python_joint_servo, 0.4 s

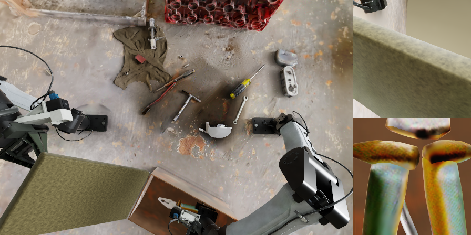R joints 138 128 103 -54 9 70, -338 -63 50, -4 24 -97, 92 -37 -12, 61. L joints -114 18 50 -35 23 -89, -130 265 376, -72 -69 -6, -4 -4 100, 0. Camera -82 -3 715, 16 2 -99, 2 -100 -2
right.servo_j([2.416, 2.239, 1.797, -0.939, 0.159, 1.218])
right.gripper.move(0.061)
left.servo_j([-1.983, 0.318, 0.865, -0.608, 0.394, -1.549])
left.gripper.move(0.000)

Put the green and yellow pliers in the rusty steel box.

right.servo_j([2.408, 2.249, 1.709, -0.798, 0.170, 1.232])
right.gripper.move(0.020)
